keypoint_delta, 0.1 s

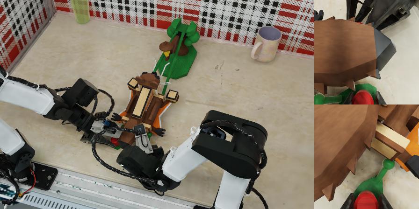R -34 925 585, -14 55 82, 96 -12 24, 31. L -129 924 619, 71 69 -15, -41 22 -89, 29. Camera 952, 0 77 64, 100 0 0

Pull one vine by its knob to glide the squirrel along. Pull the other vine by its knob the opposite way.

R500500500506499501494501498 L500498500505498507500500496
